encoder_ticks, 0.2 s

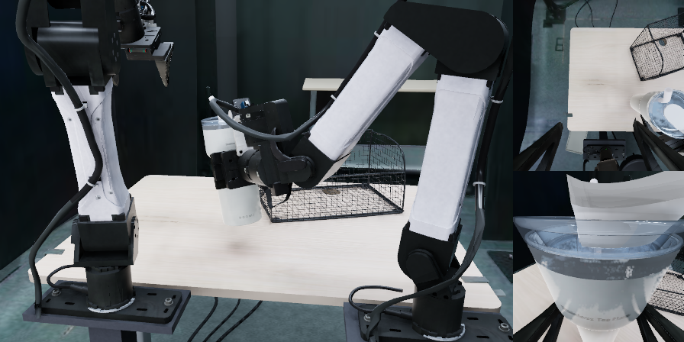R joints 66 85 30 40 38 4, 250 82 172, 87 45 -21, 48 -87 10, 81. L joints 12 77 99 -85 6 10, 272 270 325, 48 0 -87, 1 -100 0, 92. Camera -546 -61 400, 95 13 -29, 13 -99 0
2797,3015,2385,2500,2478,2090,81,2186,2920,3176,1085,2119,2165,92

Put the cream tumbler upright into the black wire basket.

2760,2913,2472,2415,2454,2085,40,2186,2920,3176,1085,2119,2165,92
